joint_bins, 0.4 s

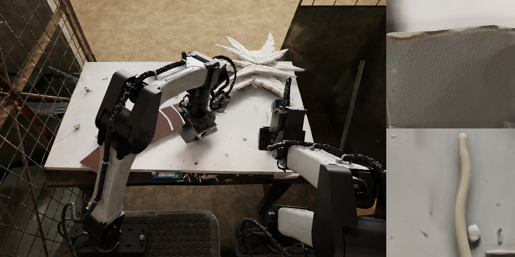R joints -5 71 21 2 0 -2, 300 -246 38, 67 -6 -74, -6 -100 2, 28. L joints -36 124 101 -74 -1 19, 317 -8 44, -8 8 -99, -82 -57 2, 69. Camera -117 -8 705, 55 1 -84, 0 -100 -1

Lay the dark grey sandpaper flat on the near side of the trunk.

140 166 100 222 153 150 76 117 127 103 156 126 104 160
